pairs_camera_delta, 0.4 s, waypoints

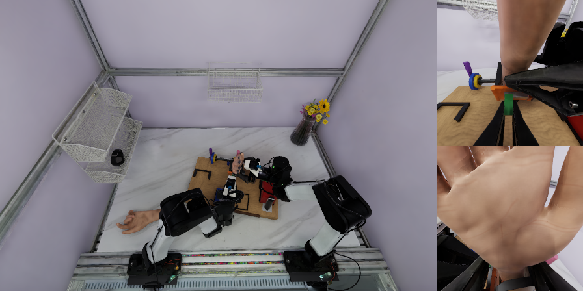R 83 93 841, -94 -22 27, 30 -91 28, 57. L 63 156 865, 22 -74 63, 98 16 -14, 12. Camera 883, 1 -63 -77

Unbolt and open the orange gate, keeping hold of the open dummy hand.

R: position x=+0 y=+0 z=+0 grip=-41 | L: position x=-15 y=+0 z=+0 rotation rx=+1.5 ry=+4.7 rz=+16.0 grip=-12
